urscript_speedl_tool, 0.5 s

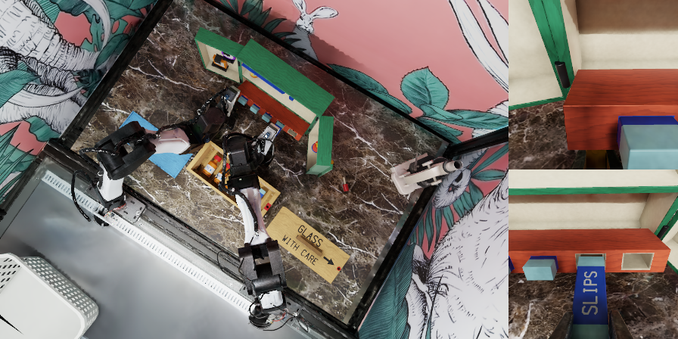R 45 1127 238, 48 56 67, 81 2 -59, 25. L -61 1183 377, 53 46 72, 81 0 -59, 14. Camera 1229, 0 99 12, 100 0 0

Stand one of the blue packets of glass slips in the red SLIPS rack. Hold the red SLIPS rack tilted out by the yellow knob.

speedl(in_tool([0.019, 0.000, 0.016, -0.02, -0.19, -0.01]), a=5) # right
rq_move(212) # right
speedl(in_tool([0.000, 0.000, 0.000, 0.00, 0.00, 0.00]), a=5) # left
rq_move(255) # left
